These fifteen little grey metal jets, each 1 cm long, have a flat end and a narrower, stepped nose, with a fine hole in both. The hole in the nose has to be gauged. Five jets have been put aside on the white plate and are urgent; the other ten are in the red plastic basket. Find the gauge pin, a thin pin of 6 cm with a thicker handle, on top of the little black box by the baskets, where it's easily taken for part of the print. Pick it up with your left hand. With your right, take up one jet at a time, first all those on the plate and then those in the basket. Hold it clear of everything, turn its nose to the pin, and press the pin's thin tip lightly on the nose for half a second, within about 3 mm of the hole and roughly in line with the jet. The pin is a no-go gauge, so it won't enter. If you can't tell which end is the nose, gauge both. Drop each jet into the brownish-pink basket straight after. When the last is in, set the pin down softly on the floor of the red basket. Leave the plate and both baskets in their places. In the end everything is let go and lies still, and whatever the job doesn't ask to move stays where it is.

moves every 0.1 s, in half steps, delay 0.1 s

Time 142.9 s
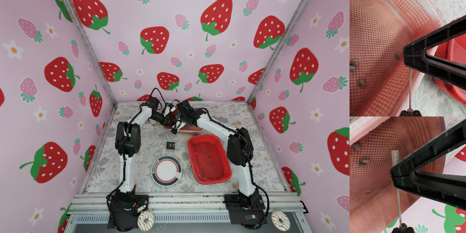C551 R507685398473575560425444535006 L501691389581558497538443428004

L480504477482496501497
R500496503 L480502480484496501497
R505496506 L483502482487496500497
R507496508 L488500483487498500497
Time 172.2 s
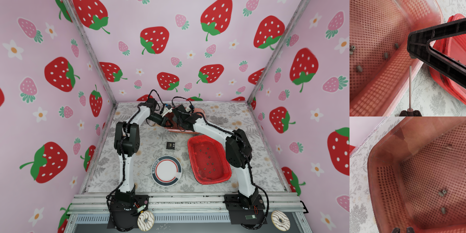C551 R507685399483569570576555464005 L498691387581558494540437433004

L502494501
L503494500
L503494500
L503494500
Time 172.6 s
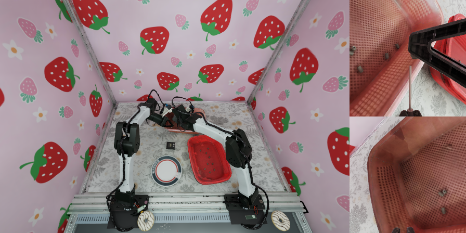C551 R507685399483569570576555464005 L498692387581558494540438433004

L503490500
L501492498
L501492498
L501492498
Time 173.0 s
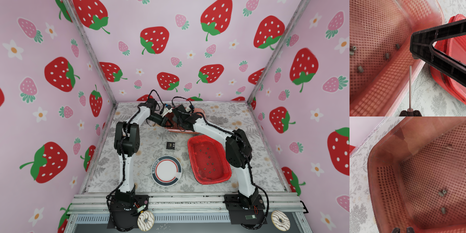C551 R507685399483569570576555464005 L498692387581558494540437433004

L501492498
L500492500
L500492500
L500494500
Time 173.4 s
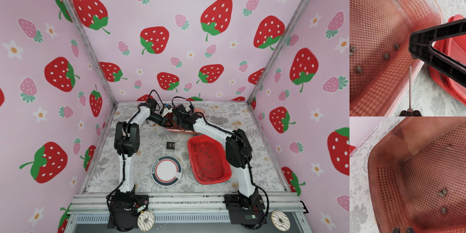C551 R507685399483569570576555464005 L498692387582558494540437433004

L500494500
L500494500
hold
hold
hold
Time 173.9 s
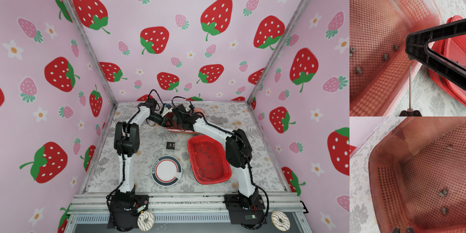C551 R507685399483569570576555465005 L498691387582557494539437433004

hold
L500498500
L500498503501500498497
L502496504
L505496506505500496497
L507496510507502498497
L508496513511502498497
L506498512508502499497
L506498512508502499497
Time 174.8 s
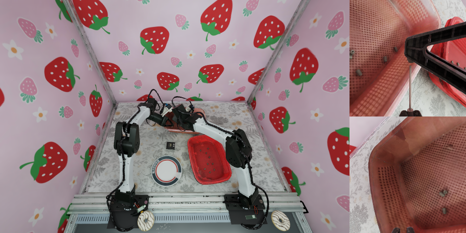C551 R507685399483569570576555465005 L498690388582557495539438432004

L506498509507502500497
L507498508506502499497
L507498508506502499497
L507498508506502499497
L505498506506502499497
L504500505
L504500505
